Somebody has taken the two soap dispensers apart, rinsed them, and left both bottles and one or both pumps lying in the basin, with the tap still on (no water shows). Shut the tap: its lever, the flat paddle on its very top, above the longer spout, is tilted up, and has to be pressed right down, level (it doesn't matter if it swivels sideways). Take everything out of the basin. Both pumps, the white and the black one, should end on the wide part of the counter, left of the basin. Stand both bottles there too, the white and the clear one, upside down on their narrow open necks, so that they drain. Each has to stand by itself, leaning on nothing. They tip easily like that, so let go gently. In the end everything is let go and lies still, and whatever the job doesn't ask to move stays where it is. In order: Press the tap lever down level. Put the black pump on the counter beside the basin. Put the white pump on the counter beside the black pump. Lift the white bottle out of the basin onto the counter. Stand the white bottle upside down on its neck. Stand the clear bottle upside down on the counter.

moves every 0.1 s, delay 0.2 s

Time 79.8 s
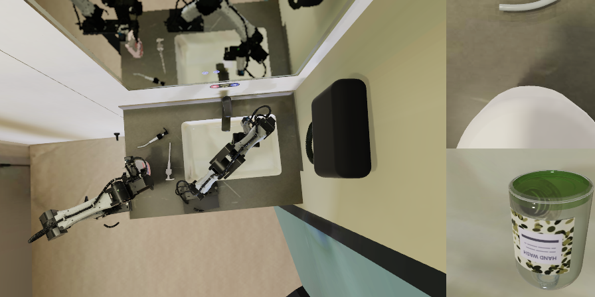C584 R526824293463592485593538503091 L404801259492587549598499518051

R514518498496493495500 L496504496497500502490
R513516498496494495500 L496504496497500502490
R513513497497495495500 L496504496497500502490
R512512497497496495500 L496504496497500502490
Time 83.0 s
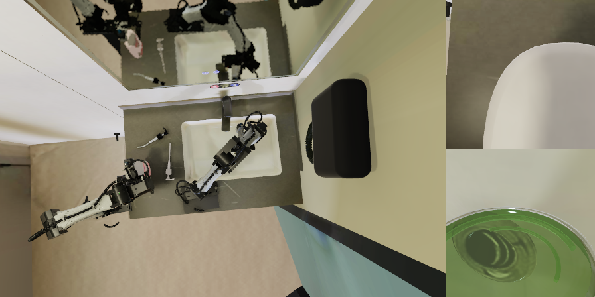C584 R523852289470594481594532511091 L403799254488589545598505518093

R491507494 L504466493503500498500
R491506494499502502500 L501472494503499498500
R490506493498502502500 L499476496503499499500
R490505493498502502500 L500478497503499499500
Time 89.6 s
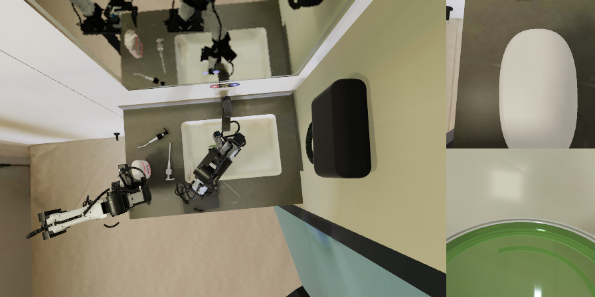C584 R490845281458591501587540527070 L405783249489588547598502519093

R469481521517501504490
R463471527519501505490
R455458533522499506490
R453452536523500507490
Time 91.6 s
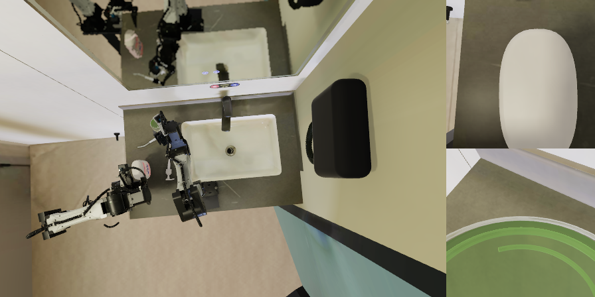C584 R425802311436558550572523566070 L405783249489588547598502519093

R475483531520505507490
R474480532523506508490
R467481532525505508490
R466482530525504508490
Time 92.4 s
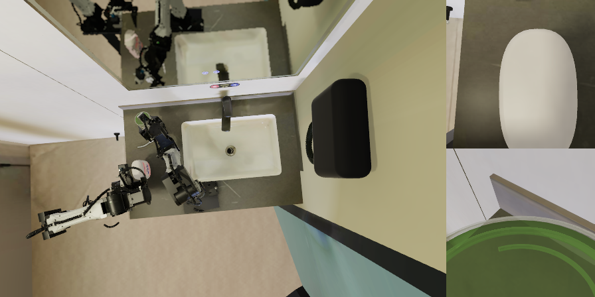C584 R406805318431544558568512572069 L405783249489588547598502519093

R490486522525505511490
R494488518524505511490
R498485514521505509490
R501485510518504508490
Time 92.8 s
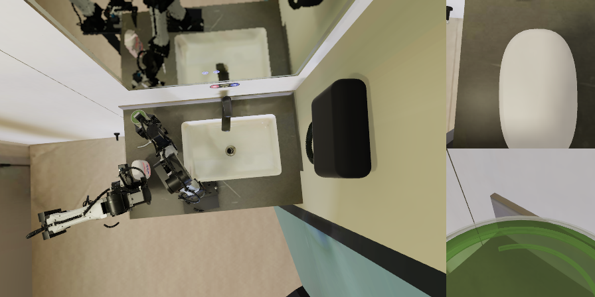C584 R400809322429534562568507573069 L405783249489588547598502519093

R502485509516504507490
R504492508513504505490
R505496506511504504490
R505493505511504504490
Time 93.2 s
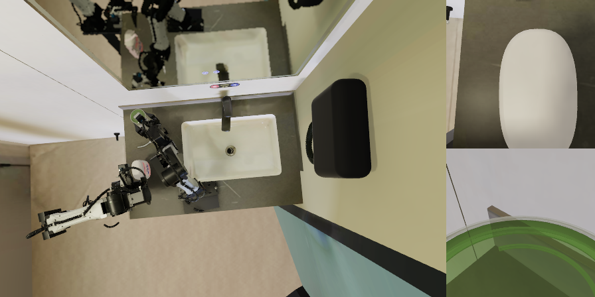C584 R398810324428527564568505573069 L405783249489588547598502519093

R505495505511504504490
R506498505510505503490
R506501504509505503490
R507502504508505502490
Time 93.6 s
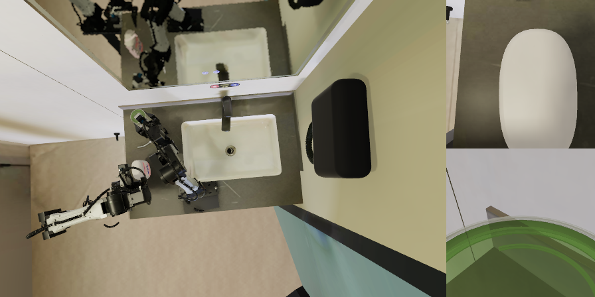C584 R398811324428524565568504574069 L405783249489588547598502519093

R507502503507504501490
R507502502506504501490
R507502502506504501490
R507502502506505501490
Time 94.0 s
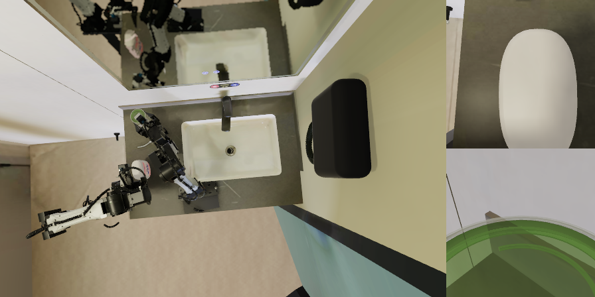C584 R398811325428522565568503574069 L405783249490588547598502519093

R507502502505504501490
R507501502505504500490
R506501502503504500490
R505501502502503499490
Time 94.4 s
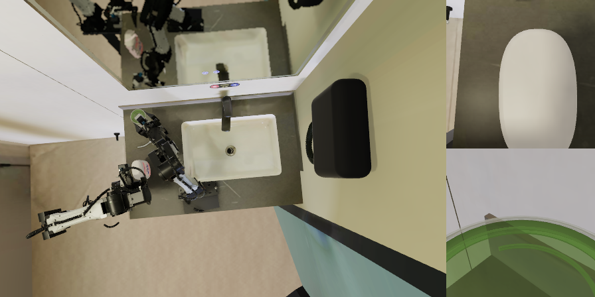C584 R398811325428519566568502573069 L405783249490588547598502519093

R504501502
R503501502
R502502501
hold
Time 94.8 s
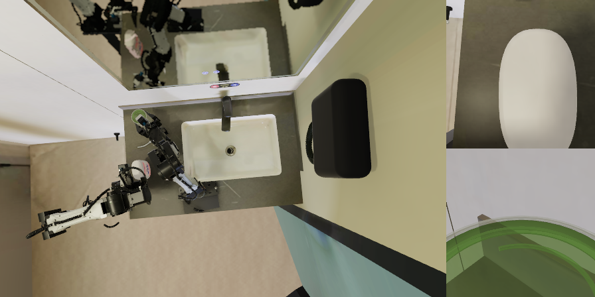C584 R399811325429517569570500572069 L405783249490588547598502519093

hold
R500501500499500500526
R500501500499500500526
R499501500499500500522
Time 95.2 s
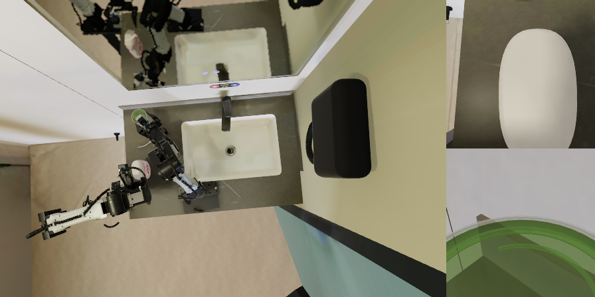C584 R399811325430517569570500571070 L405783249490588547598502519093

R498494500
R497489501503499503500
R497489501503499503500
R501487497503499503500
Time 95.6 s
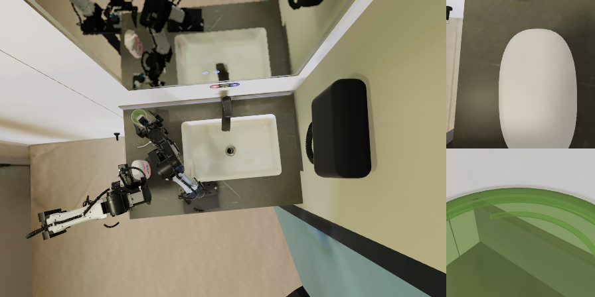C584 R400814325431522569571500571094 L405783249490588547598502519093

R505485493503499503500
R510483488503499503500
R512476486504499504500
R515468485506499505500
R516466486506499505500
R514469486506499504500
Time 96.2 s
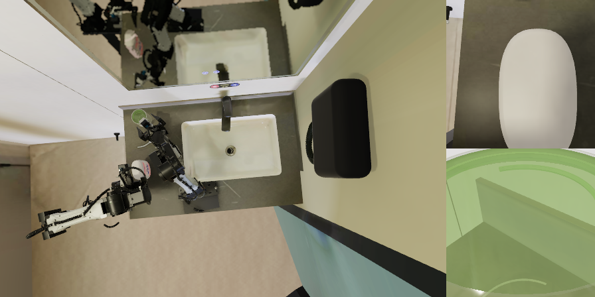C584 R404815320432525569571501570094 L405783249490588547598502519093

R509473489505498504500
R507479489504497503500
R506483490503497503500
R505485490503497502500
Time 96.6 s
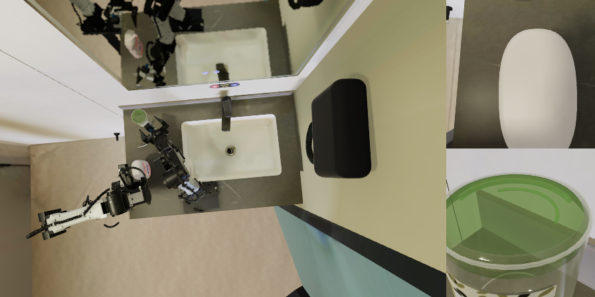C584 R409809317433521571572500569094 L405783249490588547598502519093

R503485491503496502500
R503485491503496502500
R504486491502496502500
R503488491502496502500
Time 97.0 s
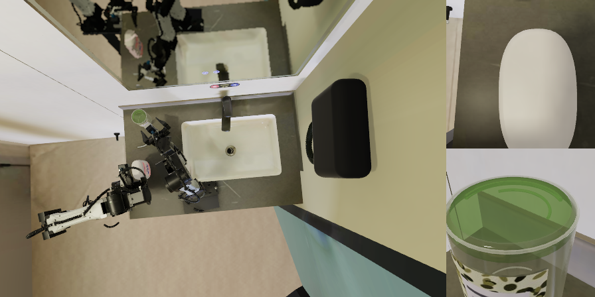C584 R411808315433520571573500569094 L405783249490588547598502519093

R501490493502497502500
R499492494501497501500
R498491495502497501500
R498490496502497502500
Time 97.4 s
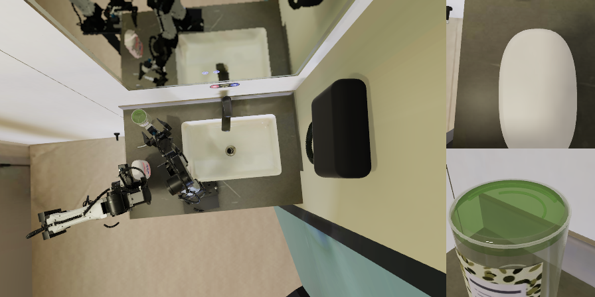C584 R413806313433520571573500569094 L405783249490588547598502519093

R498491496502497502500
R498492496502497501500
R498492497502497501500
R498494498
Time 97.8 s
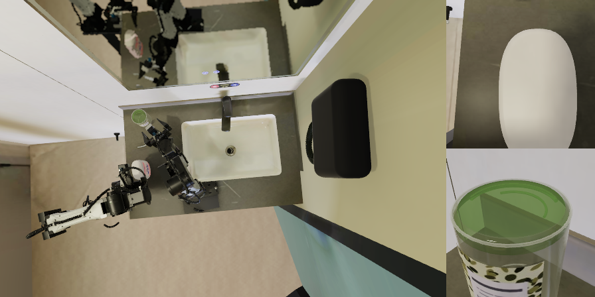C584 R413806313432520571572500569094 L405783249490588547598502519093

hold
hold
hold
hold
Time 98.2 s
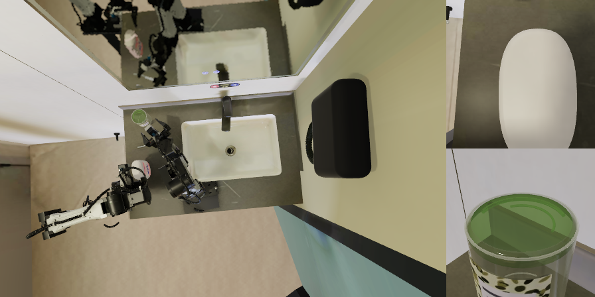C584 R412804312430518569570500571094 L405783249490588547598502519093

hold
hold
hold
hold
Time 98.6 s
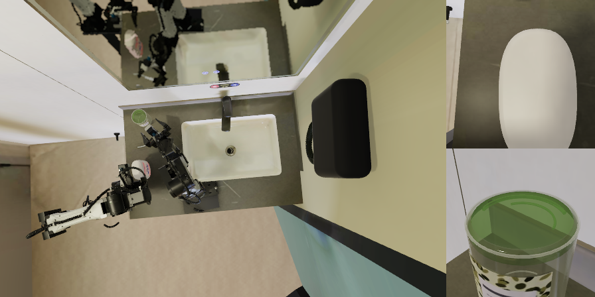C584 R412804312430518569570500571094 L405783249490588547598502519093

hold
hold
hold
hold
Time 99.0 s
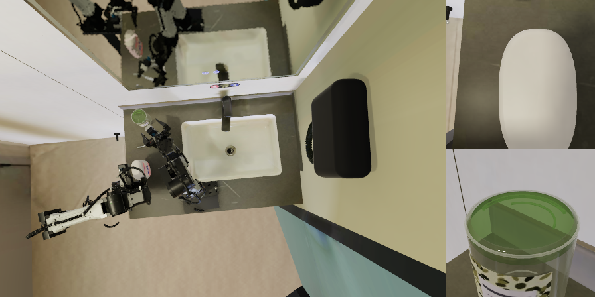C584 R412804312430518569570500571094 L405783249490588547598502519093

hold
hold
hold
hold
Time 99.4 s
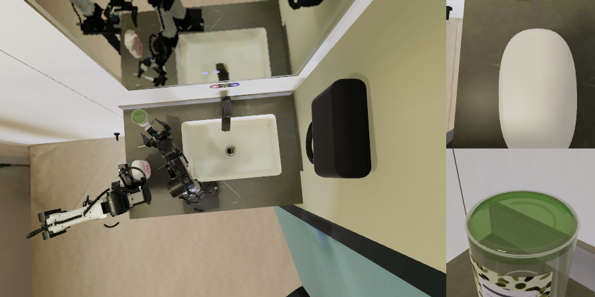C584 R412804312430518569570500571094 L405783249490588547598502519093

hold
hold
hold
hold
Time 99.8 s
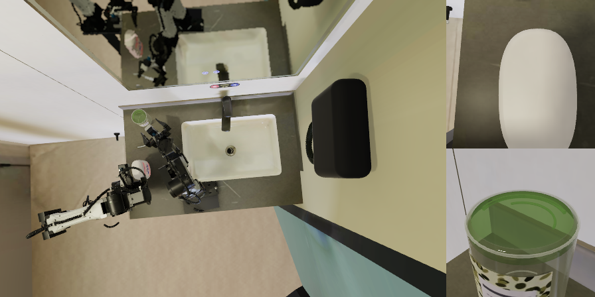C584 R412804312430518569570500571094 L405783249490588547598502519093

done
